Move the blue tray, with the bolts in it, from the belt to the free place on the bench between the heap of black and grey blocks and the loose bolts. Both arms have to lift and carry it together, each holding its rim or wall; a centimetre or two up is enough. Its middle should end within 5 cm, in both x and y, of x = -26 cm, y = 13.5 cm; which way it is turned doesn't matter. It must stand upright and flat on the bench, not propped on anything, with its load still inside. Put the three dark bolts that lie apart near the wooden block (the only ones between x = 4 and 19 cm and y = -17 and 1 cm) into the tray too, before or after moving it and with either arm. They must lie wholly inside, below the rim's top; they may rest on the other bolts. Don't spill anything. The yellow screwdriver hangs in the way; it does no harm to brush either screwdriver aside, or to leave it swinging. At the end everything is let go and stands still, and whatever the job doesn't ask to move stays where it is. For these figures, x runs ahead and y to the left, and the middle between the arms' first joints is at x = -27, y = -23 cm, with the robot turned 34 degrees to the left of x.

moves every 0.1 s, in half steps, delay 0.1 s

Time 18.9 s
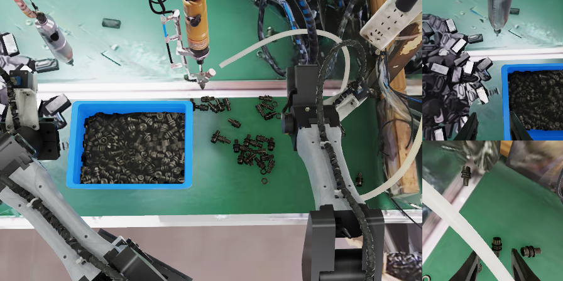C574 R555760331544585530555501417038 L420726318502583556600498500038

R499498496 L502496501
R499500496 L502496501
L502496501
L502496501
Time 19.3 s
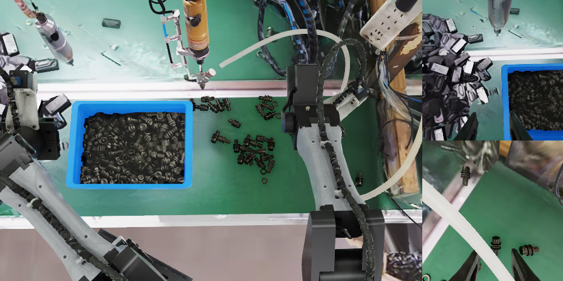C574 R555760331544585530555500417038 L420726318502583556600498500038

L502496501
L502496501
hold
hold
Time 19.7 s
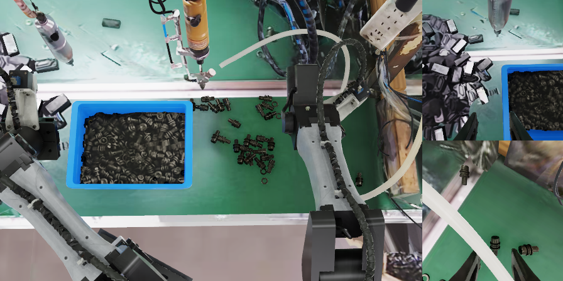C574 R555760331544585529555500417038 L420725318502582557600498501038

hold
hold
R500510500
R500518500
R502534499502502499500
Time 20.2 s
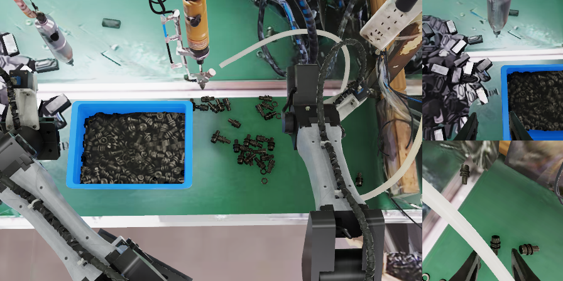C574 R555760331543585529555500417038 L420725319502582557600498500038

R502546499
R501550498
R503548495
R501534498
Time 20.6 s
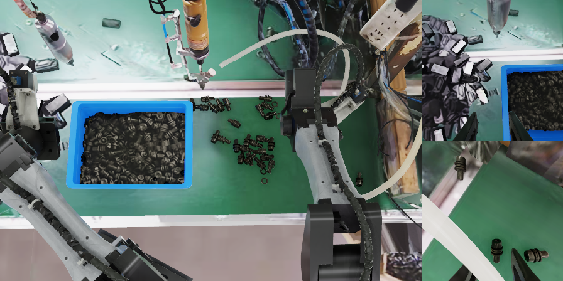C574 R555766331543585529555501416038 L420725319502582557600498500038

R501522498
R502514499
R501512496
R502512493
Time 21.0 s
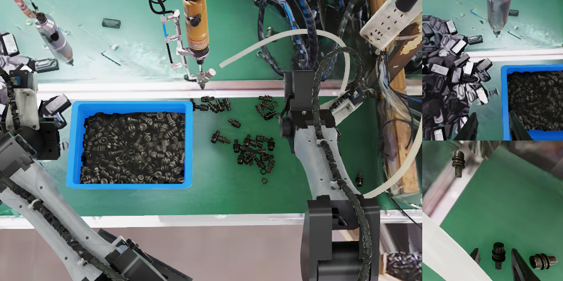C574 R555767332543585530555502416038 L420725319502582557600498500038

R501512491
R501512491
R501512491
R501514491
R501512491
R501512491
R501514491
R501512491
R501512491
R501512491
R501512491
R501514491
R501512491
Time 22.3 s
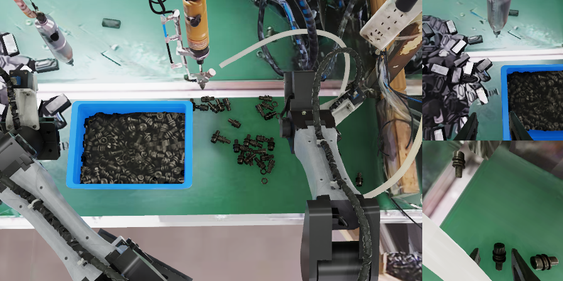C574 R555768331543585530555502416038 L420725319502582557600498500038

R503508495
R503506495
R502506493498502499463
R502506493498502499463
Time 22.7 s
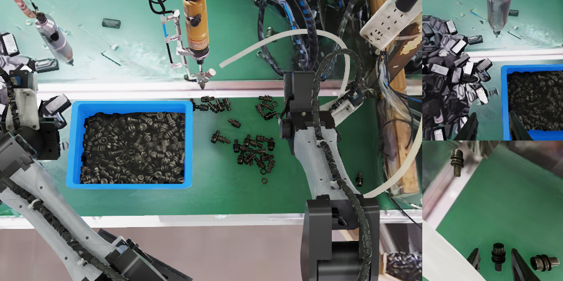C574 R555768332544585531555502416017 L420725319502582557600498500038

R502506493496500499484
R502506493496500499490
R502506493496500499490
R502506493496500499490
R502496493
R502488493
R495462491
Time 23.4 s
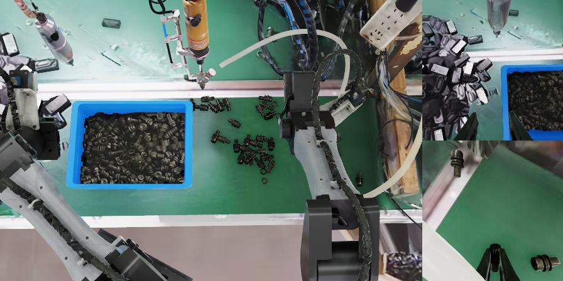C574 R555768331544585530554502416012 L420725319502582557600498500038

R491436490496496499490
R467406487498488501490
R445378485501480502490
R407362476501468504490
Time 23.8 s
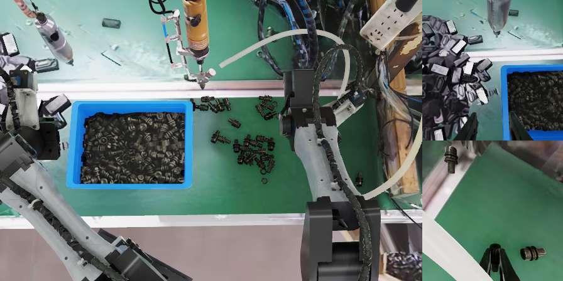C574 R553763328543587525556497417012 L420725319502582557600498500038

R379356472500458506490
R355382463496450507490
R343410452490444507490
R331442447485440507490
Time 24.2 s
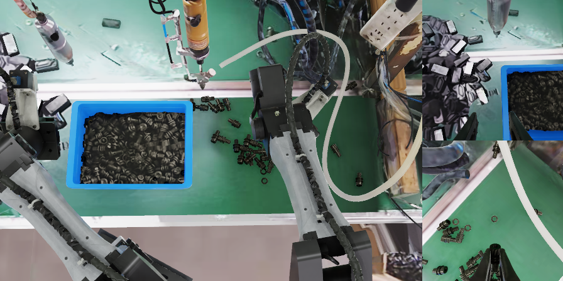C574 R534748326535588533571498429012 L420725319502582557600498500038

R323458449483436507490
R319464457486436510490
R318470466486434510490
R326484472484436509490
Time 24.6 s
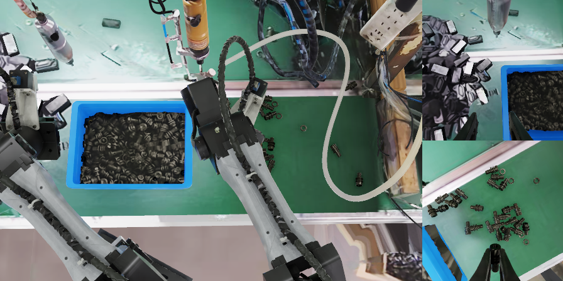C574 R501742318518591536591498460012 L420725319502582557600498500038

R331500474481438506490
R351518477481442506490
R364528481483446505490
R390540483485456505490
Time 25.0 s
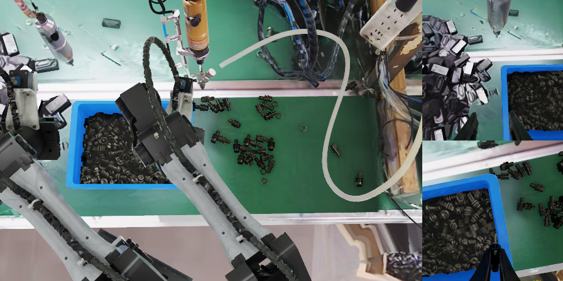C574 R475745316505595532599499488012 L420725319502582557600498500038

R407546489489462504490
R436544490491472505490
R456540495495478504490
R473524500500486506490
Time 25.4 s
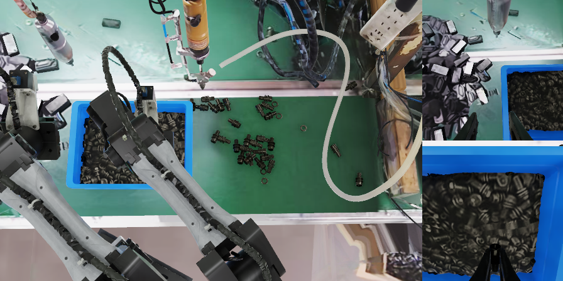C574 R465755314501597526600499502012 L420725319502582557600498500038

R480518502504490505490
R485514498501492504490
R485508498501492504490
R485500498501494504490
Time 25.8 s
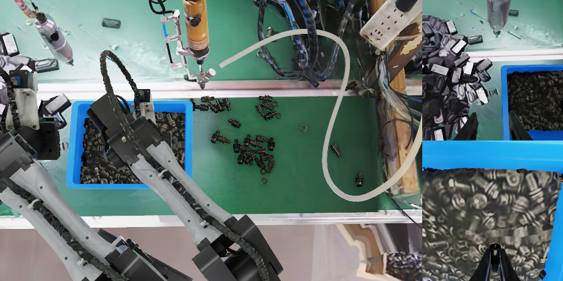C574 R464758315499596526600500504012 L420725319502582557600498500038

R487500498501494504490
R488500495501494502490
R488500495501494502490
R490500495501494502490
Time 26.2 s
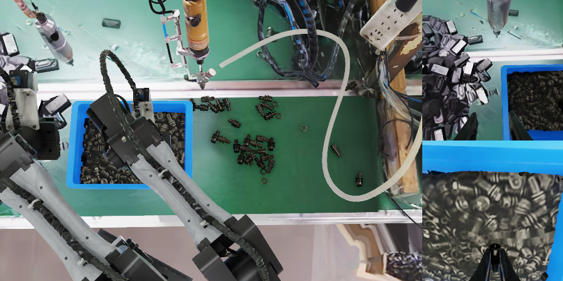C574 R464758315499596527600501504012 L420725319502582557600498500038

R490500495501494502490
R490500495501494502490
R490498495501494502490
R490498495501494502490
R490498495501494502490
R490498495501494502490
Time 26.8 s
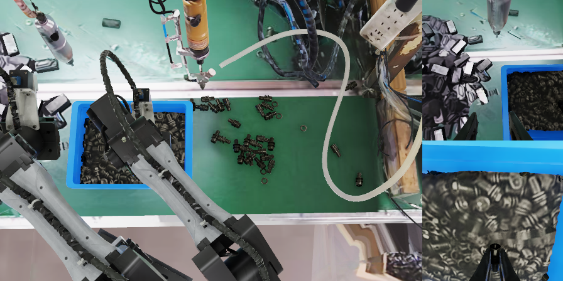C574 R464758315498596527600500504012 L420725319502582557600498500038

R490496495
R490496495
R492496494
R494494495
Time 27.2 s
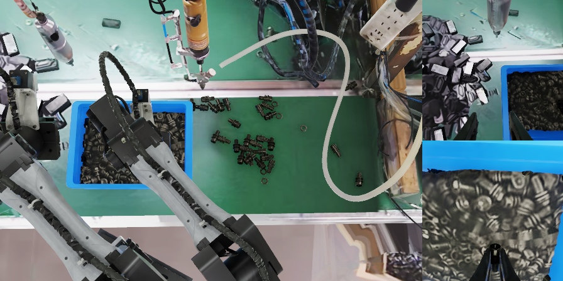C574 R463758315498596527600501505012 L420725319502582557600498500038

R494494495
R494494495
R494494495
R494494495
R494494495
R494494495
R494494495
R494494495
R495496497
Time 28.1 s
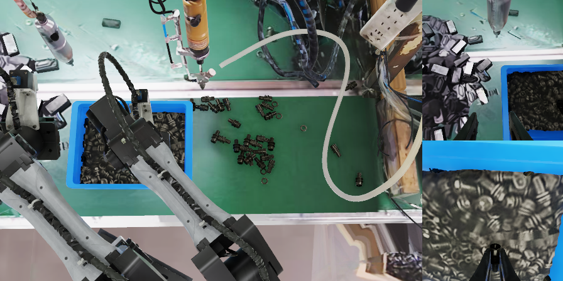C574 R463758315498596527600501506012 L420725319502582557600498500038

R497496497
R499496498
R502496499
R502494499
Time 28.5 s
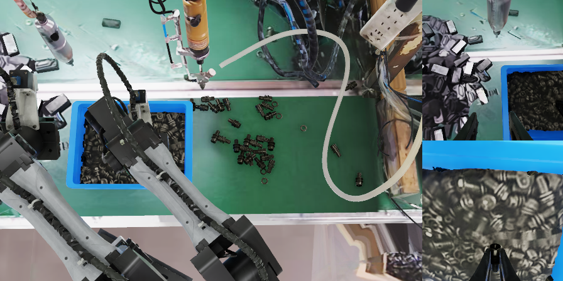C574 R463758315498596528600501506012 L420725319502582557600498500038

R502494499498500501528
R502494499498500501528
R502494499500500500521
R505494503
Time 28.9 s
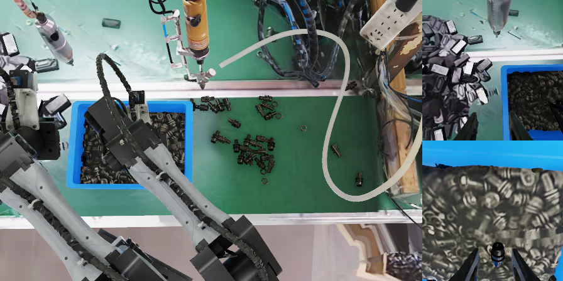C574 R462759314496596526600502507038 L420725319502582557600498500038

R507494504
R508492506
R506474506
R507456508
R513426509
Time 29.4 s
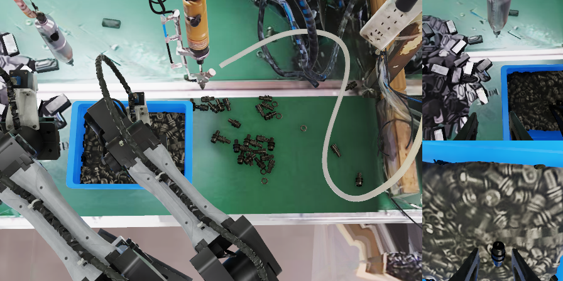C574 R462759313497597525600501507038 L420725319502582557600498500038

R516398512
R545404511504498499500
R574422509501494498500
R617448506499488498500
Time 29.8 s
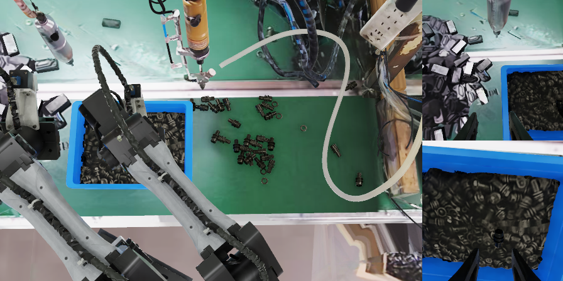C574 R462749314495596526600502510038 L420725319502582557600498500038

R644464512501484498500
R665474519504478499500
R666474529509472503500
R675474532512466505500
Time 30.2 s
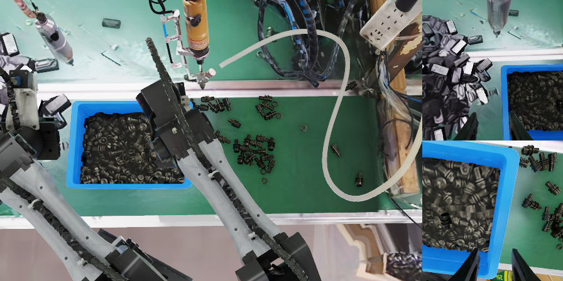C574 R486746312496598521599501515038 L420725319502582557600498500038

R681476532512462505500
R685478531512458505500
R685484529511454503500
R674504522509454501500
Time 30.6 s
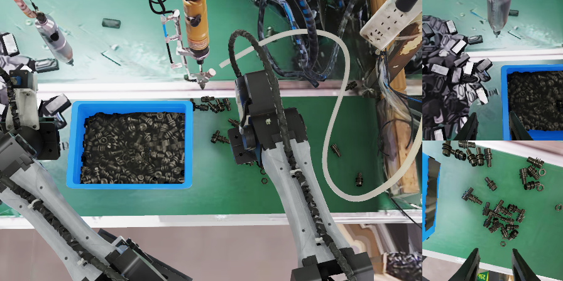C574 R522745316491597521596503529038 L420725319502582557600498500038

R665520519509454501500
R643538515507456502500
R628554515504460501500
R598566514501466502500
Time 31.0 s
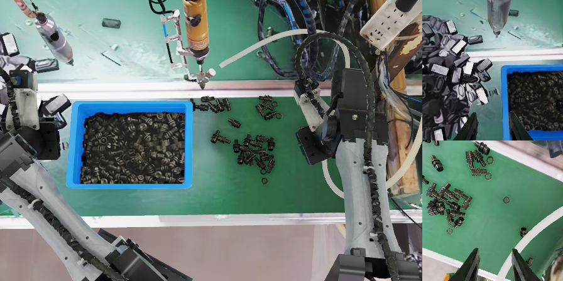C574 R546747317487596523591502541038 L420725319502582557600498500038

R579568511501472502500
R547550511502478501500
R526536511503484503500
R512526507501492504500
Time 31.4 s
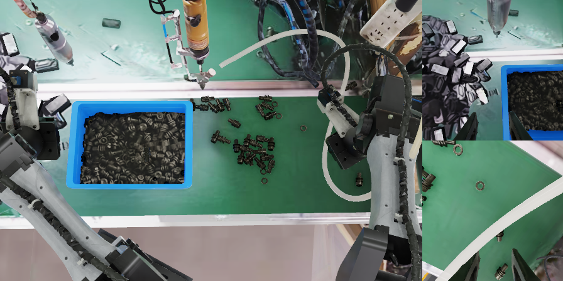C574 R559756318485596521585502553038 L420725319502582557600498500038

R508522506
R505520503
R504518501
R506516498
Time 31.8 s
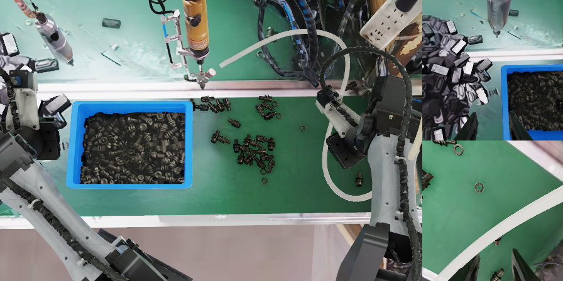C574 R559757318484596522583501555038 L420725319502582557600498500038

R506518498
R506516498
R506516498
R508516498
R508516498
R506516498
R506516498
R506516498
R506516498
R506516498
R506514498
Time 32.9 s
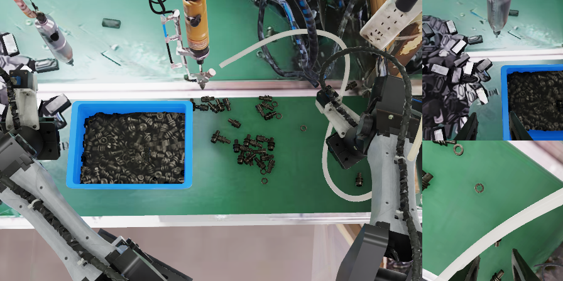C574 R558759318483596521583502555038 L420725319502582557600498500038

R506506500
R504498501
R502494501
R502494501
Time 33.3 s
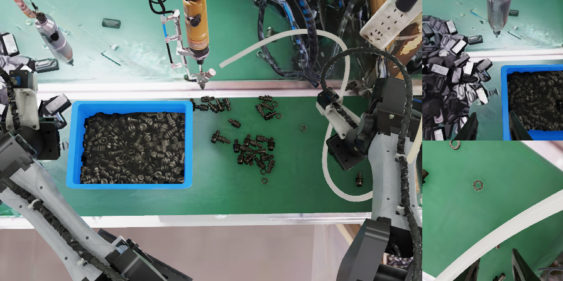C574 R559760318482596520584504555038 L420725319502582557600498500038

R502494501
R502494501
R502496501
R502494501
R502496501
R502496501
R502494501
R502506501
R502516501
R501532502
R500548500
R499552498
R501546502
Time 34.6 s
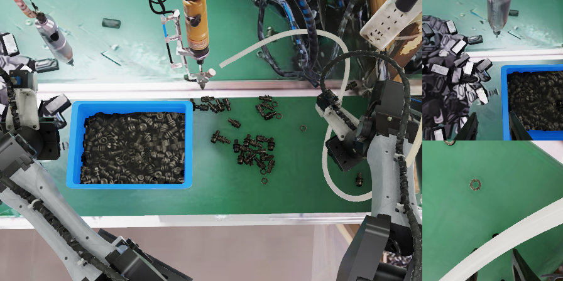C574 R559765318482596520584504555038 L420725319502582557600498500038

R502530506
R502518506
R501510504
R500508500
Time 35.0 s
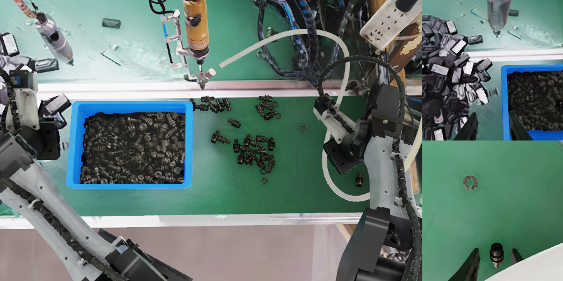C574 R559768318482596521584504555038 L420725319502582557600498500038

R499508498
R501508498
R501508496
R499508496
R499508496
R501508496
R499508496
R499508496
R499508496
R499508496
R499508496
R499506496
R501506496
R501506498
R499506498499500498462
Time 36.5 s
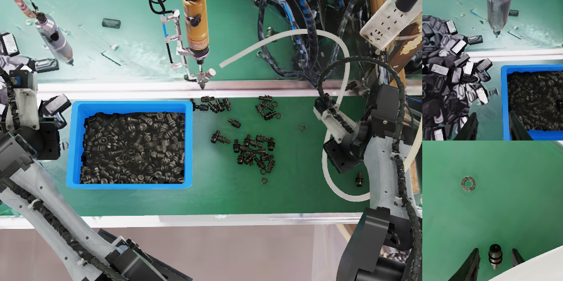C574 R559768319482596521584503555038 L420725319502582557600498500038

R499506498499500498462
R498506494498500499484
R500506492496500499490
R500506492496500499490
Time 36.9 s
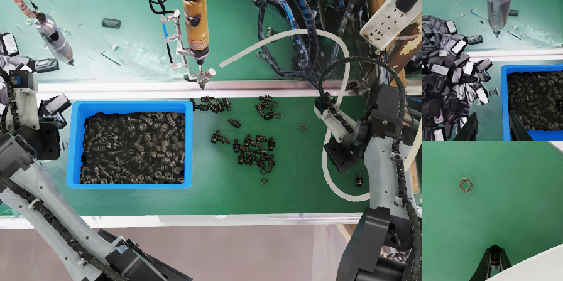C574 R559768319483596523584502555012 L420725319502582557600498500038

R500506492496500499490
R498496492
R498486492
R491460492
R487436491
R462404491500506500490
R436376495505508496490
R395358492509514495490
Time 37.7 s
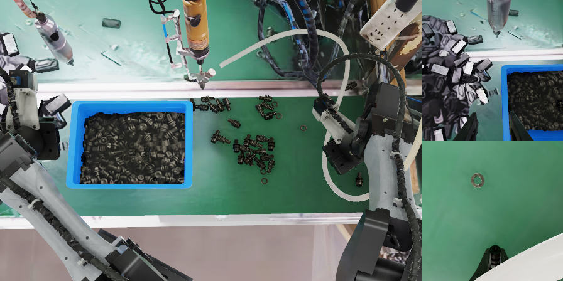C574 R555763316481597517584507554012 L420725319502582557600498500038

R371356489509518495490
R350380487507526496490
R339406487505532496490
R330438491503538497490
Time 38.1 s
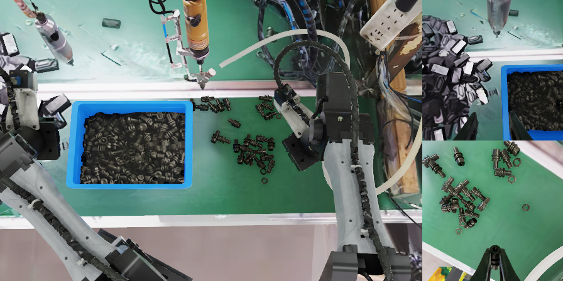C574 R533749315483597519585505552012 L420725319502582557600498500038

R326454499505542496490
R328460513508546498490
R332472526508546498490
R351502531505546496490
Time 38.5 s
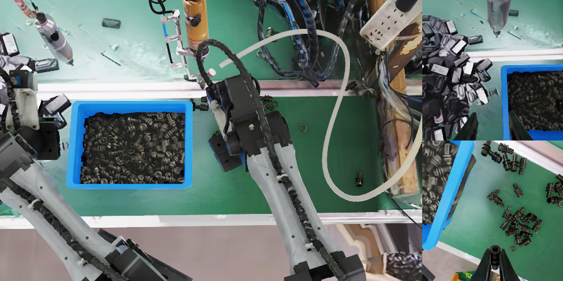C574 R497743314485597522591504542012 L420725319502582557600498500038

R365520531503544497490
R396534528503538497490
R415536530505534496490
R447532525508526498490
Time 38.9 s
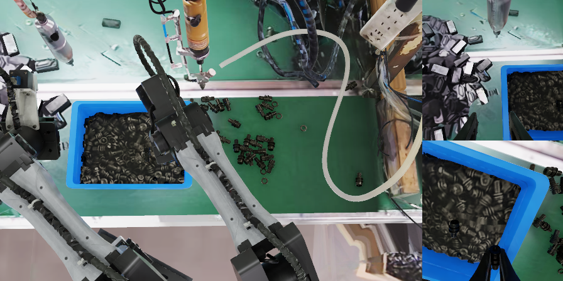C574 R477750317489597521595504530012 L420725319502582557600498500038

R468528525510520497490
R487516519512514498490
R492508523513510500490
R495502518512506498490
